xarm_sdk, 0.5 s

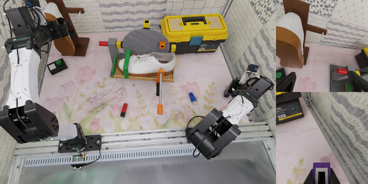R 210 -476 120, 76 -32 -56, -41 -91 -3, 24. L 410 327 349, 87 -20 -44, -7 -96 29, 90. Camera -192 26 833, 48 -2 -88, -7 -100 -2
right.set_servo_cartesian([210.4, -475.7, 120.5, -176.8, -55.6, -26.7])
right.set_gripper_position(227)
left.set_servo_cartesian([409.6, 326.9, 348.7, 147.0, -58.1, 24.6])
left.set_gripper_position(841)

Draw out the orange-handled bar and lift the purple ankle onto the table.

right.set_servo_cartesian([212.4, -482.9, 116.4, -180.1, -58.1, -24.5])
right.set_gripper_position(0)
left.set_servo_cartesian([441.3, 381.8, 373.4, 157.3, -65.9, 14.0])
left.set_gripper_position(849)
